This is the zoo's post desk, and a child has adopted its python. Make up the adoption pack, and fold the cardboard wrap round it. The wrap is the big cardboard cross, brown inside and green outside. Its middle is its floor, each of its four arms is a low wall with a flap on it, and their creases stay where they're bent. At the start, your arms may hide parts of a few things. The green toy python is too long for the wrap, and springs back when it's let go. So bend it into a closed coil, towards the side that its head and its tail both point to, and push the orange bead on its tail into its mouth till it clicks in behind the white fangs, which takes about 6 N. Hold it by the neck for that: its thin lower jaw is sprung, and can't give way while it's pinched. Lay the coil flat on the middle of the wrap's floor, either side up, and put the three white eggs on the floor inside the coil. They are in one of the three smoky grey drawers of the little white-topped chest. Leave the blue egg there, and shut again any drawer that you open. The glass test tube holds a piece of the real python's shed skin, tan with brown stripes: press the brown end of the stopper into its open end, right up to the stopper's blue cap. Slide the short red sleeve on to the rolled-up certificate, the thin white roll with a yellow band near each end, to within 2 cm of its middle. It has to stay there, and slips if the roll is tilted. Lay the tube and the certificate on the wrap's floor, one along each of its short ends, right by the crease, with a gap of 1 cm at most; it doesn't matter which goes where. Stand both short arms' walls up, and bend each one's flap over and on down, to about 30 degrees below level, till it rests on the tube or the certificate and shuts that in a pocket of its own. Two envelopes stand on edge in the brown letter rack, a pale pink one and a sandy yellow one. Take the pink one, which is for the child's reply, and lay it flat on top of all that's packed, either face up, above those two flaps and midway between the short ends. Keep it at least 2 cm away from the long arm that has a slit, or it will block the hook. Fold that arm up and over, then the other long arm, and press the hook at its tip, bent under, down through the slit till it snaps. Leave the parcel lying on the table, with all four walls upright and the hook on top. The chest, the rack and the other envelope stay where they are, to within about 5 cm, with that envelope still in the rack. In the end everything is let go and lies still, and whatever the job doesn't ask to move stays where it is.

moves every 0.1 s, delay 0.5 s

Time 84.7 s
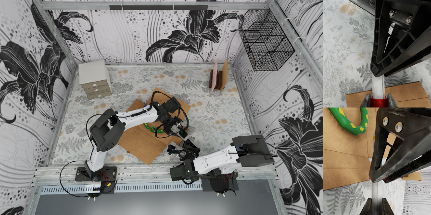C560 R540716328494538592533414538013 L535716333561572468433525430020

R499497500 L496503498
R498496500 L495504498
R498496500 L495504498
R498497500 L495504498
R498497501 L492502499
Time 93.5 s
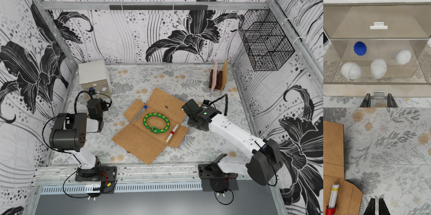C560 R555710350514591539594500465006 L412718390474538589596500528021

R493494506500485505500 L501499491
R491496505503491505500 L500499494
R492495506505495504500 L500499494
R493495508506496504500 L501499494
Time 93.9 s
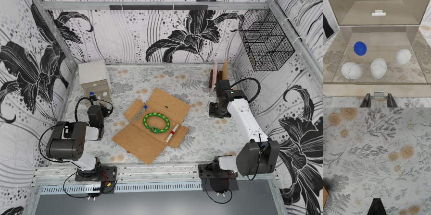C560 R580702358507598518599495488000 L415718380473538589596500529021

R493495509506497504500 L501499494
R494495508506498504500 L500499495
R496495507505499503500 L500499497
R498496505504500501500
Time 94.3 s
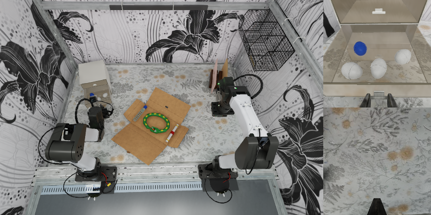C560 R580702358504599513600496502000 L416718379473538589596500529021

R500497503
R500498502
R501499501
R501500500
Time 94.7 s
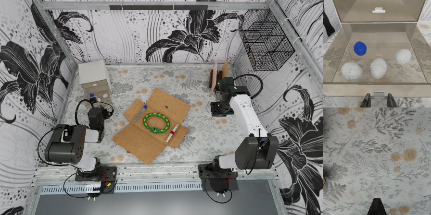C560 R579702358500599514600499505000 L416718378473538589596500529021

hold
L499499500500500500517
L499499501500500500517
L499499501500500500514
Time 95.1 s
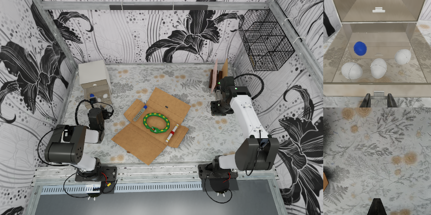C560 R579701359499599517600500505000 L416718377473538589596500529021

hold
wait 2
L502500495498501500500
L504500490496501501500
L505494483493504501500
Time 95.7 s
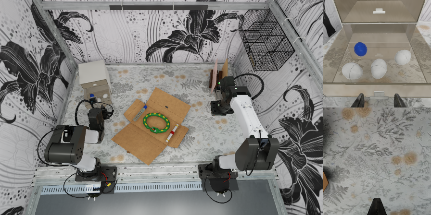C560 R579701359499599517600500505000 L416718377473537589596500529036

L505492477489506502500
L506487477485511503500
L509488480480516504500
L509486485475520505500
L512484486472524505500
L515493486467530506500
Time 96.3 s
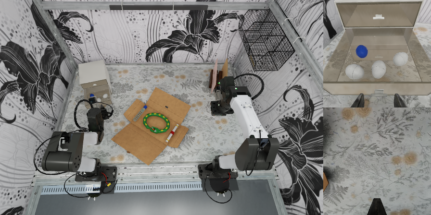C560 R579701359499599517600500505000 L417714375474537589596500528036

L517502485463535507500
L518514497460539507500
L518520507459541506500
L518525521461541505500
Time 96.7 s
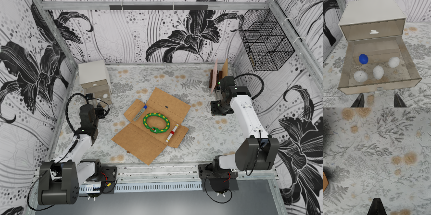C560 R578701359499599517600500505000 L417703372480542589598505519036

L517526528463540505500
L515527531468536504500
L514528530471532503500
L513524516477524501500
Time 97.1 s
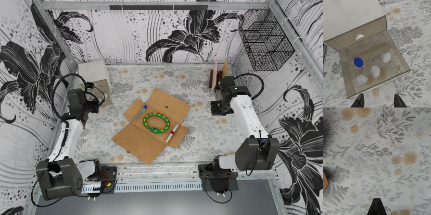C560 R578701359499599517600500505000 L418695374497563577598515491036

L512518507483518499500
L510511493487511498500
L509505490491507497500
L508505489493504496500
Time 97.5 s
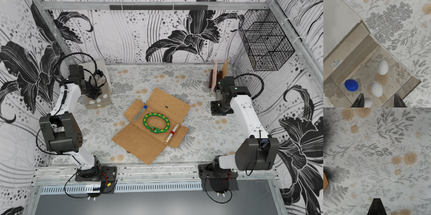C560 R578701359499599517600500505000 L418701392515588545586511449036

L507506491494502496500
L506505493495501496500
L506505494495501496500
L506504496496501496500
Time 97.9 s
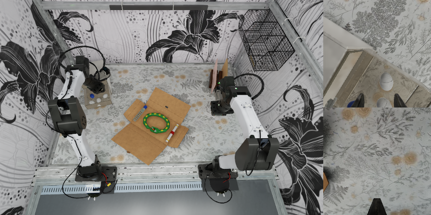C560 R578701359499599517600500505000 L420706398518593530575506434036

L504503498497501497500
L503502499
hold
hold
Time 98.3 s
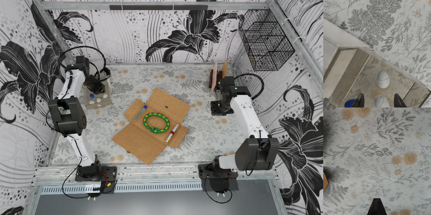C560 R578701359499599517600500505000 L421706397519594528574504433036

hold
hold
L499502502502500501500
L499506504
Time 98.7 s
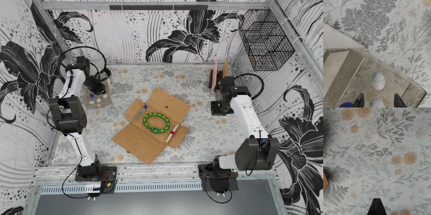C560 R578701359499599517600500505000 L422707396522594525574500432036

L498513504502499501500
L498521503
L498527501
L498527502
L498526503
L498526502
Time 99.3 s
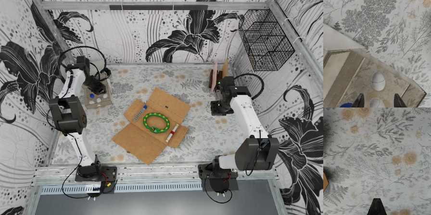C560 R578701359499599517600500505000 L422707397523594526574501432036

L499522501
L499517501
L498511501
L498508500
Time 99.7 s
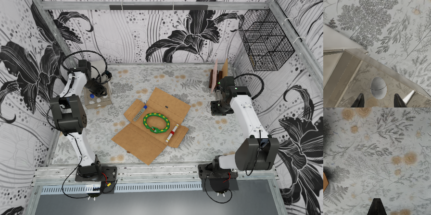C560 R578701359499599517600500505000 L422713396523594526574501432036

L498507499
L499507498
L499507498
L499507498
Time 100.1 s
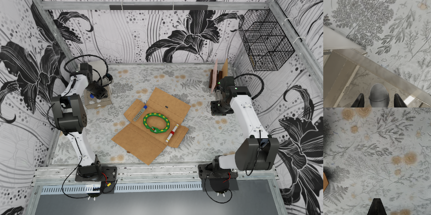C560 R578701359499599517600500505000 L422718397523594526574501432036

L498506498498499500495
L498503499499499500495
L499502499499499500492
L500500500500500500492
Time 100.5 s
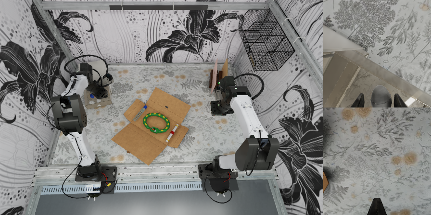C560 R578701359499599517600500505000 L422718397522594527574502432036

L500500500500500500492
L499500500500500500492
L500500500500500500492
L500500499500500500495
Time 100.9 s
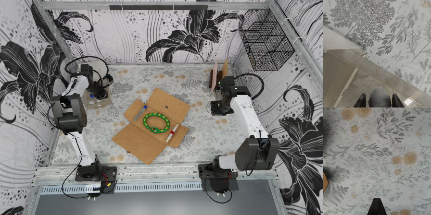C560 R578701359499599517600500505000 L422720397523594526574501432030

L500500500500500500495
L500494498499500500506
L500488496498500500500
L499472496
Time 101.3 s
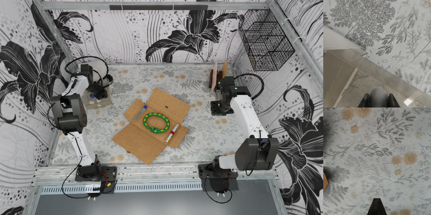C560 R579701359499599517600500505000 L422720397523594526574501433024

L499457497
L499455500
L498462499501500501500
L498475495
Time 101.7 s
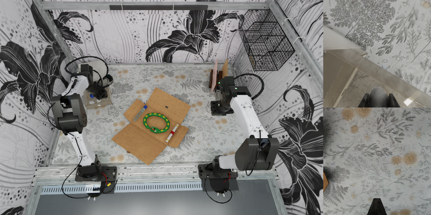C560 R579701359499599517600500505000 L422720397523594526574501433024

L498484494
L498487496
L498486499
L497486501503500501500
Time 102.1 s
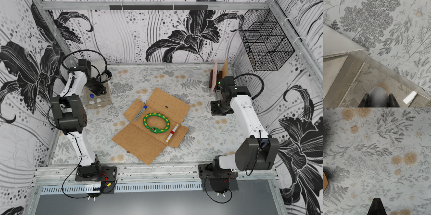C560 R579701359499599517600500505000 L422711398523594526574501433024

L497487501503500501500
L498489501503500501500
L498490500
L498493501
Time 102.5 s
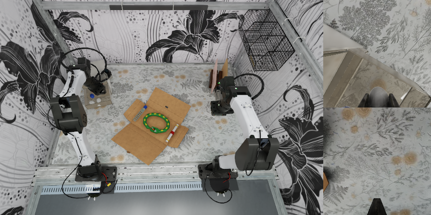C560 R579701359499599517600500505000 L422709396523594524574499433024

L499496501
hold
hold
hold
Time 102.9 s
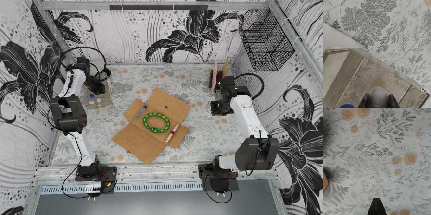C560 R579701359499599517600500505000 L422708396522594525574500433024

hold
hold
hold
hold
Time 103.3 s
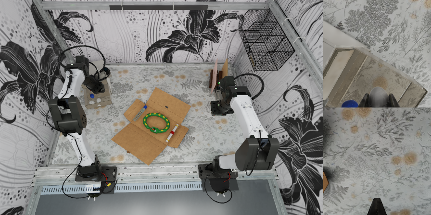C560 R579701359499599517600500505000 L421706396522594526574501433024

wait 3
L507494495499504499500
L515487491499508499500
L534479482499518499500
L551474473500527499500
L570478463500537499500
L579484457500542498500
L580493453499544497500
L579502450497544498500
L577507449495544498500
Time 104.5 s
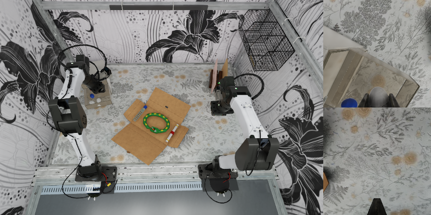C560 R579701359499599517600500505000 L425703394523595523568501427024

L576507450496544498500
L574510452496543498500
L572513455497542498500
L568529462497538498500
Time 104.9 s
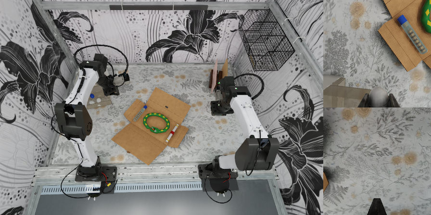C560 R579701359499599517600500505000 L450697385530594514532505405024

L563547467497535499500
L557563471496532499500
L553572473496529499500
L543571478496524499500
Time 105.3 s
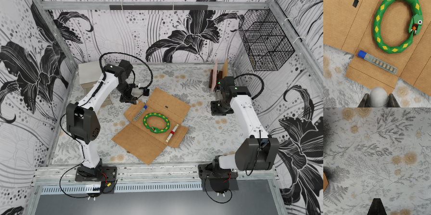C560 R579701359499599517600500505000 L475698371532595499485504401024

L535566481497519499500
L521553488497511499500
L511543493497506499500
L504532495496502499500
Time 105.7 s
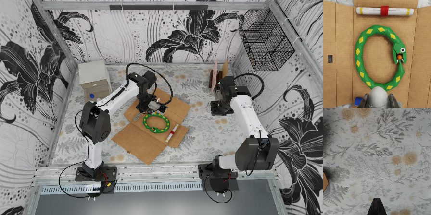C560 R579701359499599517600500505000 L497709361529595487448504414024

L501525494496501500500
L500520492495500500500
L499517491494500501500
L498516491494500501500
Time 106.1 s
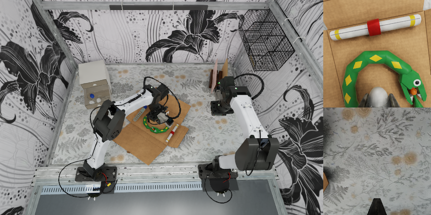C560 R579701359499599517600500505000 L507726356525595481433503426024

L498516490494500501500
L498516490494500502514
L498514491494500502509
L499509493496500501500
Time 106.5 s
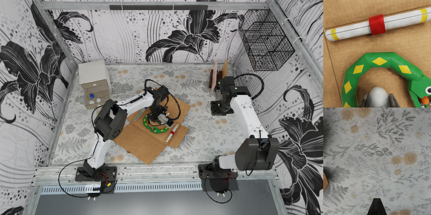C560 R579701359499599517600500505000 L508729357526595483432505427024

L500503495
L500499497
L501498499
L500498500
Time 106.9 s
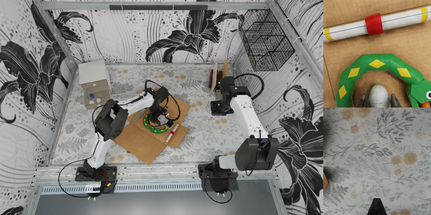C560 R579701359499599517600500505000 L507732356526595480432503426031

L499490500502500499500
L498481500503500498500
L488462503504497497500
L479442506506494496500
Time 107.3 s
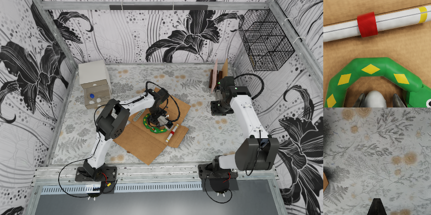C560 R579701359499599517600500505000 L507734355525594478432500426033

L462427512504489498500
L447423517502484501500
L437431521499481504500
L434438521498480506500
L428453521497479507506
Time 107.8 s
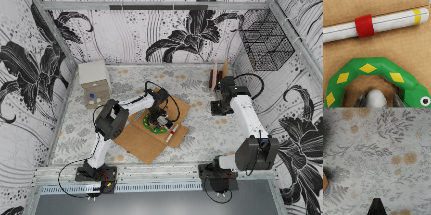C560 R579701359499599517600500505000 L506730354526594478433501426033

L422465522497477508506
L416478523497476509506
L414484525497475509500
L414489527498475509500
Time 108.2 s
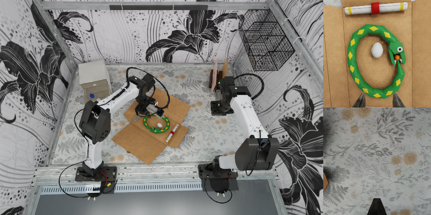C560 R579701359499599517600500505000 L491709361531594486446505416033

L415493528498475510500
L416504529496475510500
L416512528494475510500
L418517527494476510500
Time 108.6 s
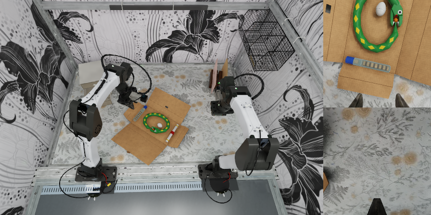C560 R579701359499599517600500505000 L471701369530595488467499406039

L421519525495476510500
L438515519496482508500
L454510513497486507500
L474504505497492505500
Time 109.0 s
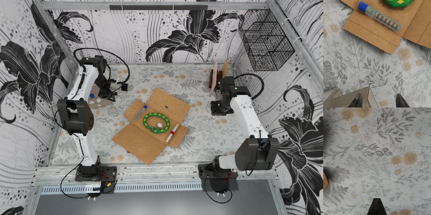C560 R579701359499599517600500505000 L440699380527596496498496400040

L486499500498496505500
L492498497498498504500
L492498498498498504500
L492498498499498504500
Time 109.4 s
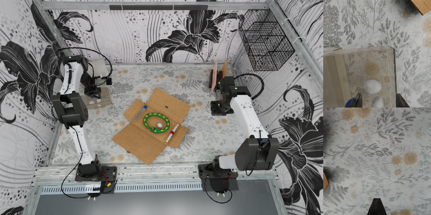C560 R579701359499599517600500505000 L418706387523597497522492403040

L492498498499499504500
L493499498499499503500
L495499499
L496499500
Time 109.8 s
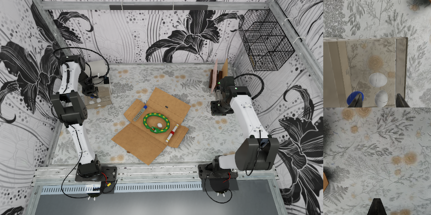C560 R579701359499599517600500505000 L415707389522598497526491404040

L498500500
hold
hold
hold
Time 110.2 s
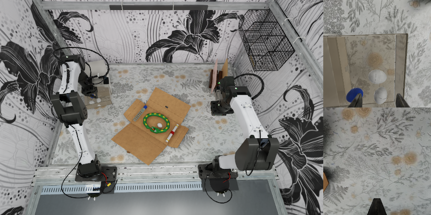C560 R579701359499599517600500505000 L414707388520598496526491404040

L501505501
L502508502
L503516503
L504523503500501498500
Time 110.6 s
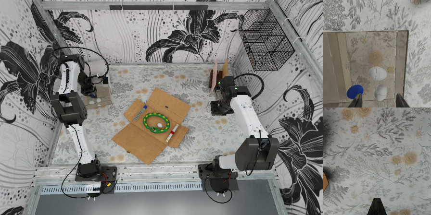C560 R579701359499599517600500505000 L413706388518598496527491404040

L504527503
L504526505
L504525506
L504524507503501499500
L505519506503501499500
L505514506
L505509505
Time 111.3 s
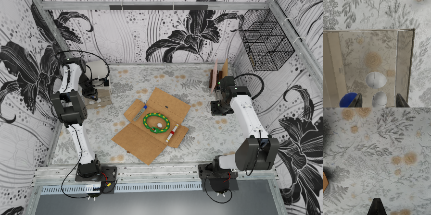C560 R579701359499599517600500505000 L413711387519598494528489405040

L505506504
L506504502
L506504501
L506503501
